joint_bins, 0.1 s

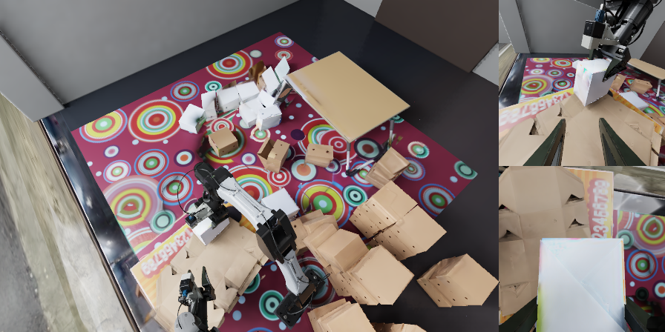R joints -3 122 112 -80 -27 -91, 416 -88 334, 4 45 -89, 100 -2 3, 69. L joints 4 63 13 34 41 1, 304 57 344, 77 -60 -21, -58 -80 15, 47. Camera 85 36 1260, 35 -37 -86, -72 -69 0

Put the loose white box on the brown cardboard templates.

128 128 126 130 128 128 182 128 128 128 128 128 128 134
